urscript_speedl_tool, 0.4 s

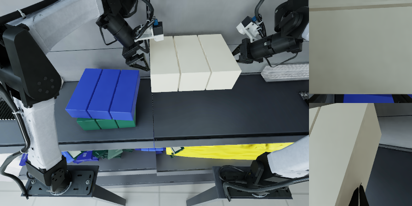R 272 358 464, -52 72 47, 86 41 32, 0. L -33 352 460, 54 84 4, 2 4 -100, 92. Camera 571, -1 80 59, 100 1 0

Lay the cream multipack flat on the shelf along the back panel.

speedl(in_tool([-0.043, 0.101, 0.009, 0.00, 0.01, 0.07]), a=5) # right
rq_move(255) # right
speedl(in_tool([0.016, -0.005, 0.120, -0.06, 0.02, 0.01]), a=5) # left
rq_move(0) # left
